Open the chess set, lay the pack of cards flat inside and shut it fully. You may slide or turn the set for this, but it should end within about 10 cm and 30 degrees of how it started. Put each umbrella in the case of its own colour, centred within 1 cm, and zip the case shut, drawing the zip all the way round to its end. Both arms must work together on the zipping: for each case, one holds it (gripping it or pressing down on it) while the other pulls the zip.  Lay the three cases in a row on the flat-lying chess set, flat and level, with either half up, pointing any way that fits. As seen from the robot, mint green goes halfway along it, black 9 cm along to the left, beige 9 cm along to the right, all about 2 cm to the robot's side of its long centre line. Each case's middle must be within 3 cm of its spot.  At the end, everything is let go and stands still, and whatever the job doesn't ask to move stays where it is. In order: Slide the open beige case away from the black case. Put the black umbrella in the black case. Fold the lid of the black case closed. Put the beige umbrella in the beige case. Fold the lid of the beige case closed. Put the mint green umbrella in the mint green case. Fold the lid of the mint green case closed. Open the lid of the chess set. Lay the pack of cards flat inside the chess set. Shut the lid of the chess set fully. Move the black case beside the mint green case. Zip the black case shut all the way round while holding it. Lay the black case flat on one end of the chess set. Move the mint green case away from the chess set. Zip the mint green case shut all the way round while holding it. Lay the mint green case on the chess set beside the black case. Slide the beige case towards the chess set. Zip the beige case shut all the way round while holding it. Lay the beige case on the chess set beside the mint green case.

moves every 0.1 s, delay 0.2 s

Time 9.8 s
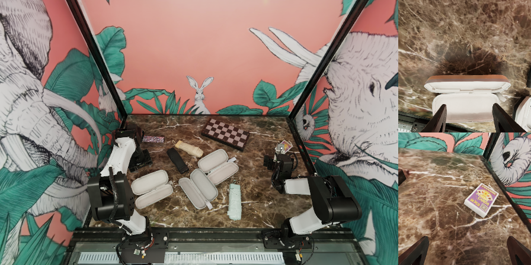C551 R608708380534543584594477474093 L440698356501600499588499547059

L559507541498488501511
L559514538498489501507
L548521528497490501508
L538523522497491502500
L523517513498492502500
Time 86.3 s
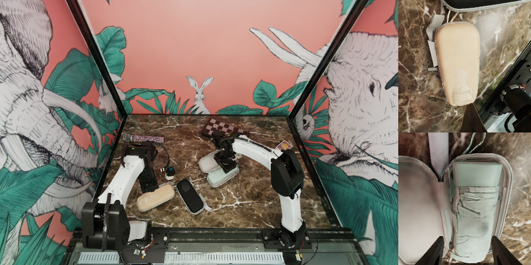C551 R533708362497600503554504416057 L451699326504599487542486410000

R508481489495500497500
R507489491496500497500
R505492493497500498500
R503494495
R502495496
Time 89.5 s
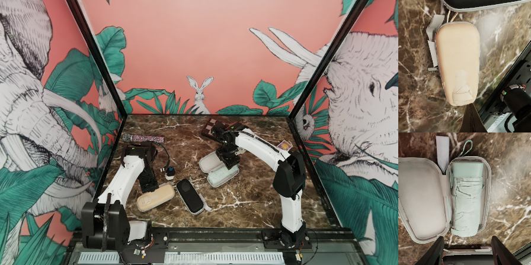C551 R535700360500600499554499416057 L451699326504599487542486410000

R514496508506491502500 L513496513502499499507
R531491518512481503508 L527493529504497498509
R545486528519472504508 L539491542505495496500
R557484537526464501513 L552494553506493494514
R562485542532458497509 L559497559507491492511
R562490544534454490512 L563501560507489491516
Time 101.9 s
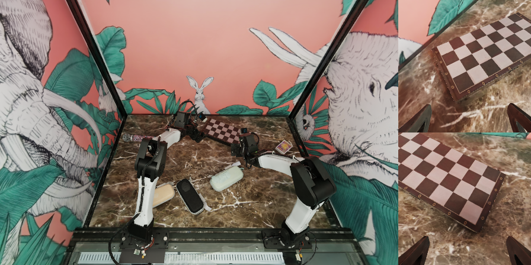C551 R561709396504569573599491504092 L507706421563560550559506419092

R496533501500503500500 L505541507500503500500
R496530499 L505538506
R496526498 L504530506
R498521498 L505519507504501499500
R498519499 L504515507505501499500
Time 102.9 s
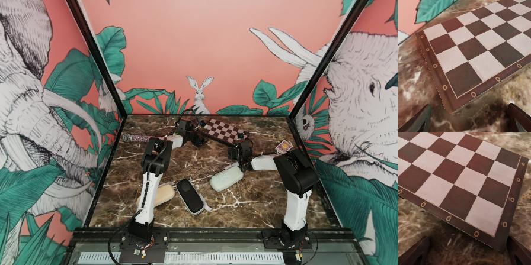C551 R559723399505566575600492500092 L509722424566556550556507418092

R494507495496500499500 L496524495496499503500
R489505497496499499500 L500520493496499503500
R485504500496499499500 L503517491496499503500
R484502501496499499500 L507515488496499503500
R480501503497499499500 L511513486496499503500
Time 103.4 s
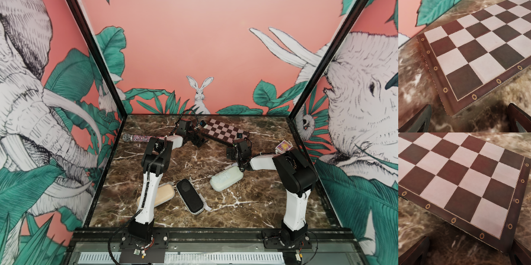C551 R557723400506567574600491500092 L510722424566556550556507418092

R477500504497498500500 L515512484495499503500
R476499505 L517510482495498504500
R478499503498497501500 L516511481495500503500
R475499503499495502500 L520510478495501503500
R473498502500494502500 L524509476495503502500
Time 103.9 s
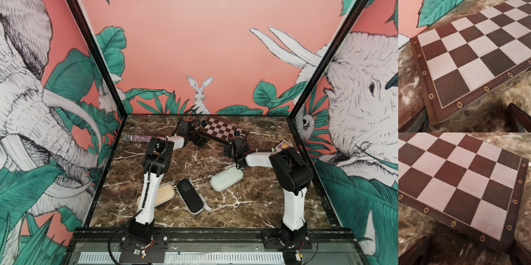C551 R555723402512568572599488495092 L511722424563556553560509420092

R472498502500493503500 L526509474495504502500
R471498502500492503500 L527509473494505502500
R471498502500491504500 L529508471494506501500
R471498501500491504500 L531508470494507501500
R471498501500491504500 L534507468494508500500
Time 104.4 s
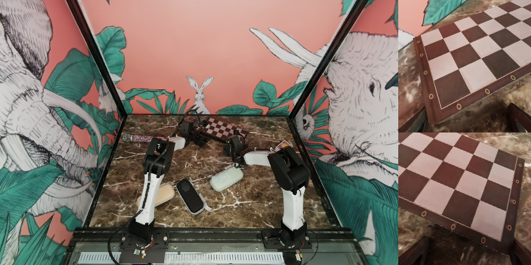C551 R555722403515568572599487492093 L511722425560557557563510423092

R471498501500490504500 L534507468494509500500
R471498501500490504500 L534507468494510500500
R471499501500490505500 L534507468494510500500
R471499501500490505500 L534507467494511499500
R471498501500490505500 L533507467494511499500
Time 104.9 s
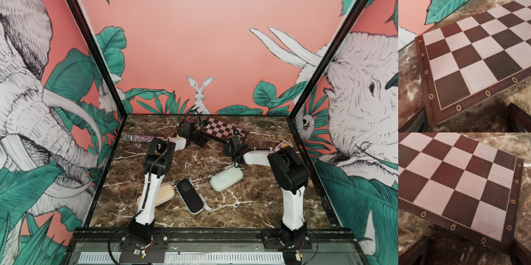C551 R555722403516568571599486492093 L511722425558557558565511425092

R471498501500490505500 L533507467494511499500
R471498501500490505500 L534507467494512499500
R471499501500490505500 L534507467494512500500
R471499501500490505500 L533507467494512500500
R471493501500490505500 L533500468494512500500
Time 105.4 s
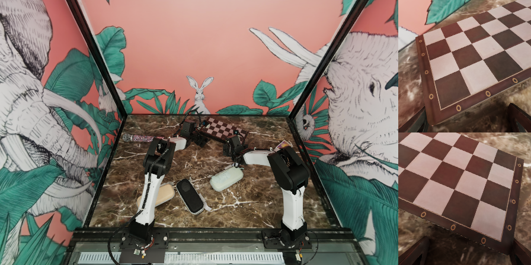C551 R555722403516568571599486492093 L511722425557557559566511425092

R471487501500490505500 L534494468494512500500
R471481502500490505500 L534486468494512500500
R471476502501490505500 L534480469494512499500
R471471503502490505500 L535473471495512498500
R471465504503490506500 L536467473496512497500
R471460505506492504500 L537462476500510496500
R471455507509493503500 L538457480504509495500
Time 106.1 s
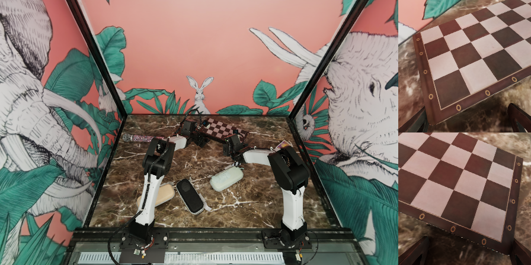C551 R555722403517571568598484492093 L511721423555562555566509425092

R471451510514495501500 L540453483509506494500
R471448513517497500500 L540451486512505493500
R471447514519498499500 L541450488515503492500
R471445516520498499500 L542448490517503492500
R471444518521498500500 L542447491516503492500
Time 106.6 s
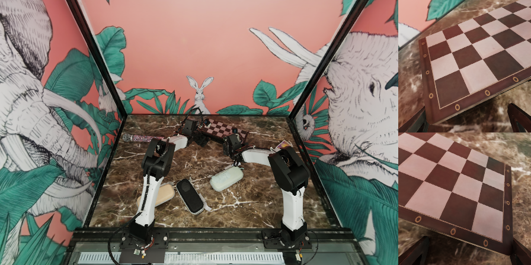C551 R557718403526566570596475488093 L512717422550562560569513429092

R471444519521498501500 L542446492515503491500
R471444520520498503500 L542445492514503491500
R470445519520498503500 L542445491513503491500
R470448518519497503500 L541447490512504491500
R470453516517497503500 L541447490512504491500
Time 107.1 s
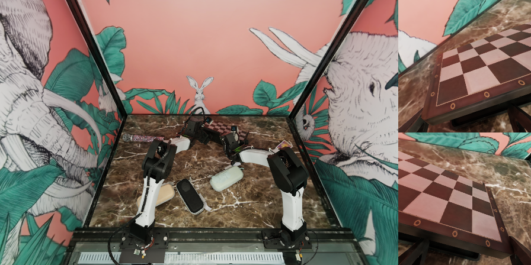C551 R558708406538553576592468477093 L513710424544554571576520438092

R470461513514495505500 L540452489510506492500
R470468511511494506500 L539456487509508492500
R470473509510493507500 L539459485508510493500
R469474509509493508500 L539460485508511493500
R469475509509492508500 L538460485508511493500
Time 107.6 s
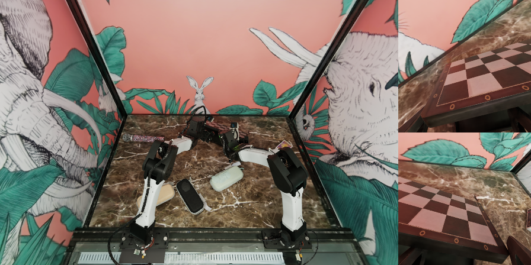C551 R558703407542546578590466472093 L514707426541551576579522443093

R469475509509492508500 L538460485507511493500
R469475509509492508500 L539461485507511493500
R469475509509492508500 L538461485507511493500
R476476506509492509500 L532461488507511493500
R482477502509492509500 L525462492507511493500
R489478498509492508500 L519463495507511493500
R496479494508493508500 L513464498507511493500
R503480492506494507500 L506464502508510494500
R510482491505495506500 L499465506508508495500
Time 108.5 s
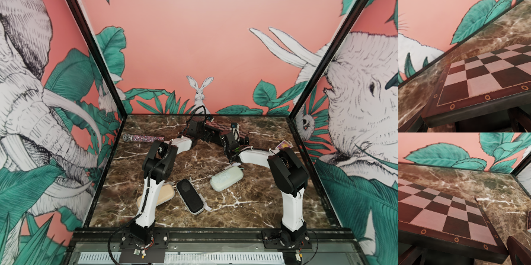C551 R558702407539544581591469473093 L515706425544550575578520441093

R509484486504496504500 L494466511508505495500
R508484482503498503500 L490468515508503496500
R494480470503498502500 L490469519508500497500
R483477459504499502500 L489474523507498498500
R477478450503500502500 L490478526507496498500
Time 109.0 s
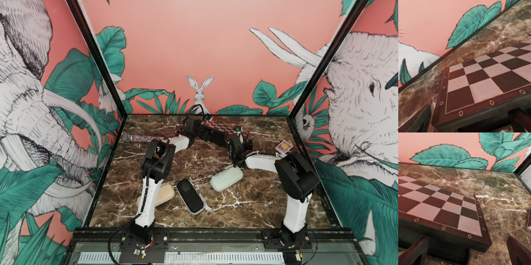C551 R560700401534544583593472476093 L513704427551548572574519435093

R478483447 L491484527506495498500
R510491465499508502500 L492492526504495499500
R538496483498514503500 L493495525502494499500
R569501500497520505494 L495493524502495500500
R585503508496523506494 L497490523502496500500
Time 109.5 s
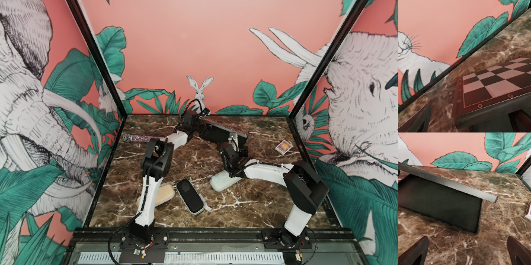C551 R555694388533543584594478474092 L512699435550544575576520438093

R589506509496524508493 L499488523502496500500
R584509509496522510500 L499488523502496500500
R580509507497520512494 L500490522501496500500
R577508508498520513500 L500492520500496500500
R574512508499519513495 L498496514500496500500
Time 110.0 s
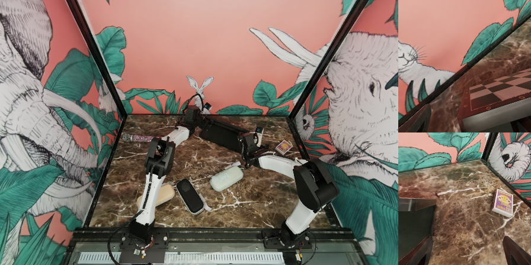C551 R589697394555549568582484445082 L514695442550542576576521439093

R569516509500518513500 L496499508500496500500
R555526507499515511500 L495502505499496500500
R543530505499512510500 L495502505500497500500
R524522504500507508500 L495501505500497500500
R511512505502503506500 L496500506500497500500
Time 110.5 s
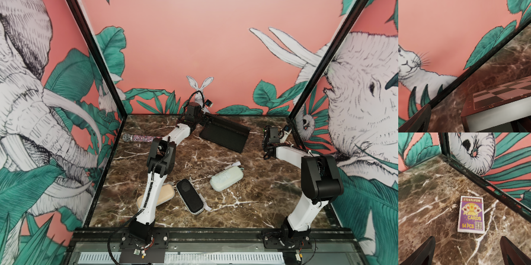C551 R620704396565557550565493424077 L515694444549543576576521439093

R502502505503501504500 L496500506500497500500
R499498505503500503500 L496499506501497500500
R498498504 L496499506501497499500
R498499502 L496499506501497499500
R499500502 L496499506501497499500
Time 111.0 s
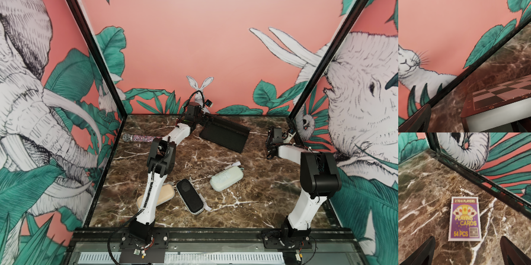C551 R623707397564558549563496422077 L515694444549544575576521439093

L496499506501497499500
L496499506501497499500
L496499506501497499500
L496499505501497499500
L496499505501497499500
L497498504
L497498503
L498497503
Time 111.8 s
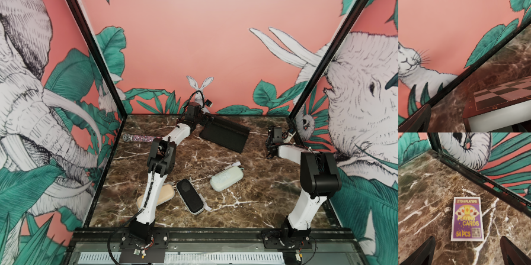C551 R622707398563559550563498423077 L514695444548544576577520440093

L498497503
L498497503
L498497503
L498497503
L498497503
L499497502
L499497502
L500497501
hold
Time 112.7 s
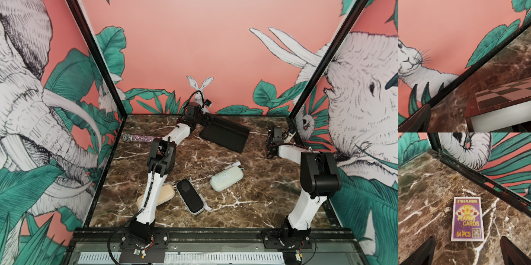C551 R623707397563559550563498423077 L514695445547543577578520441093

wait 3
R504510503
R508520506
R511528509
R510528510
R507522510
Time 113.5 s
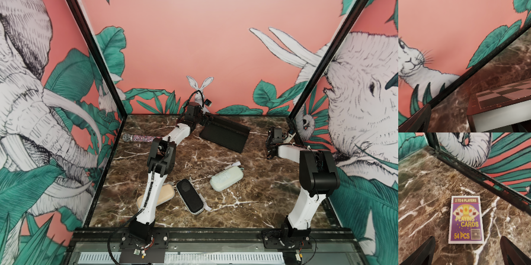C551 R626714398564560548562497421077 L513694445547543577578521441093

R503512508502498499500
R502510506502498499500
R502509505
R503511505
R502511503
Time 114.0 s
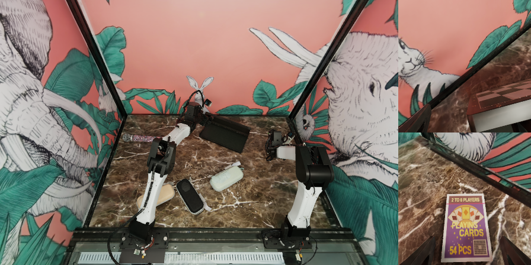C551 R627719401564560548562498421077 L513694445547543577578521441093

R502509503
R501508503
R502508503
R502509502
R501507502
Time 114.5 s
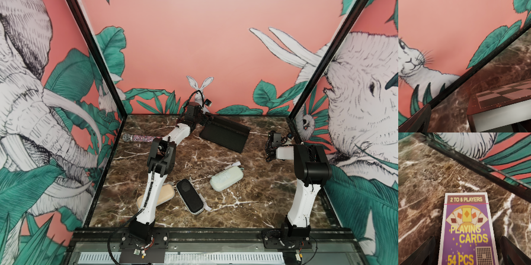C551 R628723402564560548562498421077 L513694445547543577578521441093

R500506500
R499506499
R499506498498498499460
R499506498498498499460
R499506498498498500460
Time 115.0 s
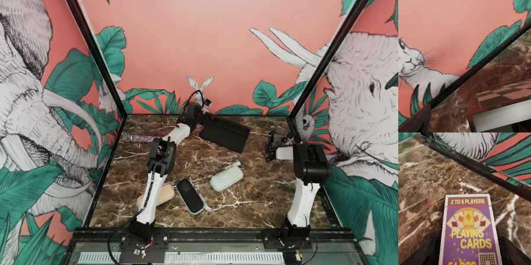C551 R629723403564558550562500421059 L513694445547543577578521441093

R499506497497498499460
R499506497497498499460
R499506497497498499490
R499506497497498499490
R499506497497498499490
R499506497
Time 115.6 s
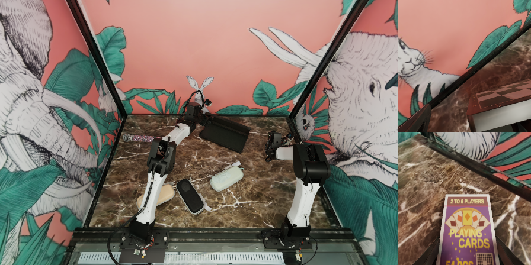C551 R629723403564558550562500421060 L513694445547543577578521441093

R500506497
R500507496
R499506496
R500506496
R500507496
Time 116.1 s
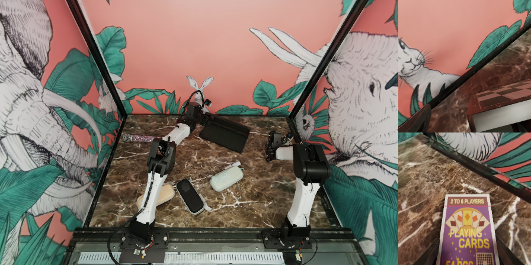C551 R629723403564558551563498422060 L513694445547543577578521441093

R499507496
R499506496
R500506496
R500506496
R499507496
R499506496
R500507496
R499507496
R499507496
R500507495
R500507496
R499507496
R500506496
R500507496
R499507496
R499506495
R500496496
R500487495
R499463496
R499439495
R492420497501499501490
R486406502505498500490
R461423501506492500490
R437448497504486500490
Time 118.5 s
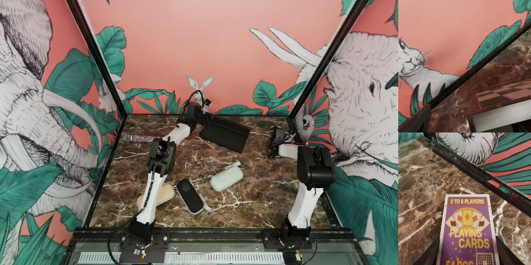C551 R628709402563561549564495423060 L513694445547543577578521441093

R417472492501481500490
R413483489501480500490
R417484486503481500490
R420480486505482501490
R421476486507483502490
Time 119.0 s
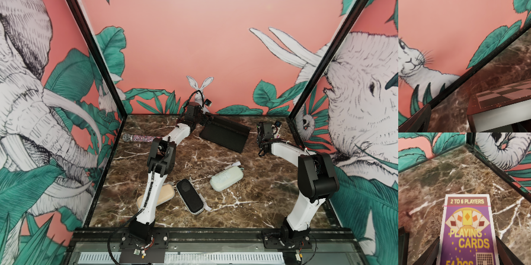C551 R596702401547563562582493444060 L513694445547543577578521441093

R421475486507483502490
R423483485507483503490
R426490484507484503490
R439496488507488503490
R450503491507491503490
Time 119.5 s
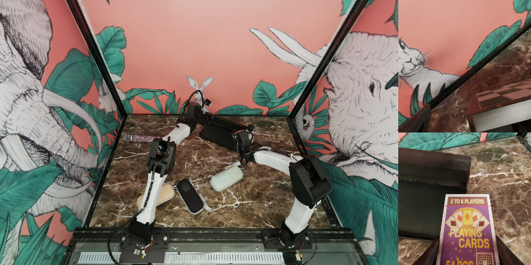C551 R561702394527563573595493471060 L513694445547543577578521441093

R469503497506495503490
R482499500506499503490
R492490503507501504490
R495486504507502504490
R496486503507502504490
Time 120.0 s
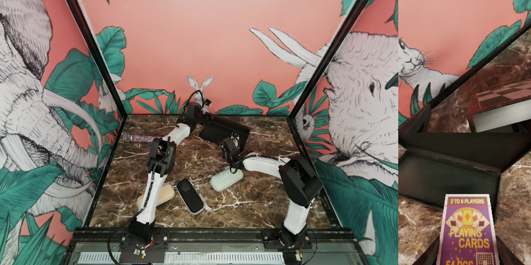C551 R548707391518563575598494482060 L513694445547543577578521441093

R497487502506502503490
R497487502506502503490
R497487502505502503490
R497487502505502503490
R497487502505502503490
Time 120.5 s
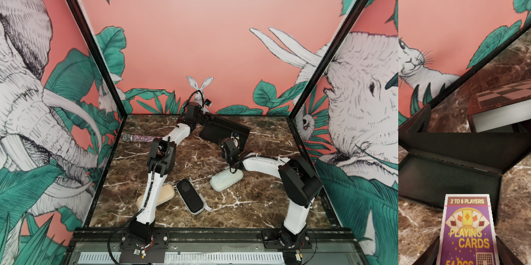C551 R547707391518563576598494482060 L513694445547543577578521441093

R497487502505502503490
R497487502505502503490
R497487502505502503490
R499487502505502502490
R500488503504502502490
R501490502504501502490
R501491502503501501490
R501491501
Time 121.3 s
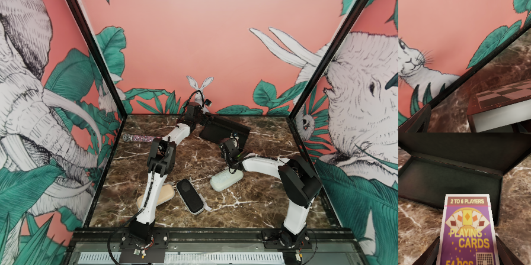C551 R547706391517561577598496481060 L513694445547543577578521441093

R501492501
R501493500
R501493500
R501493500
R501493500
R501493500
R501493500
R500493500
R500495500
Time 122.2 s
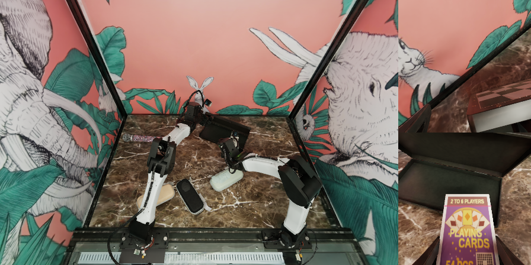C551 R547705391518560578598496480060 L513694445547543577578521441093

R500498500
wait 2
R502504509
R503507519
R505513533500501500490
R505520546
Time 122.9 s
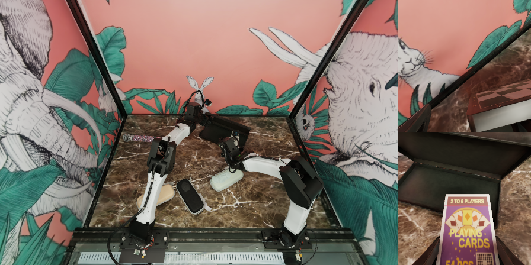C551 R547703392518559579598498480060 L513694445547543577578521441093

R504527550
R503530548497498500490
R499528537498497500490
R496526527498496500490
R495527517498496500490
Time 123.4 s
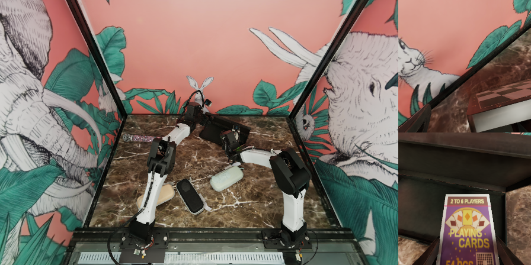C551 R551710409522558578597498474060 L513694445547543577578521441093

R495529514498496500490
R496531512498496501490
R496532512498497501490
R497531511499497501490
R499530510
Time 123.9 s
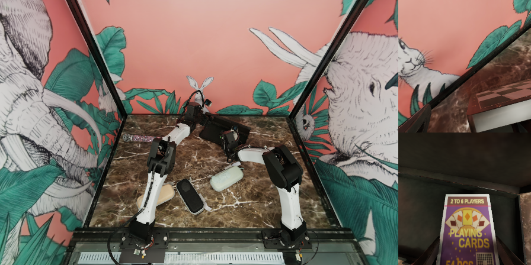C551 R551718412521558578597498476060 L513694445547543577578521441093

R498523509499497500490
R499518507498497500490
R499515505498497500517
R499515504497497500518
R500515504497497499516
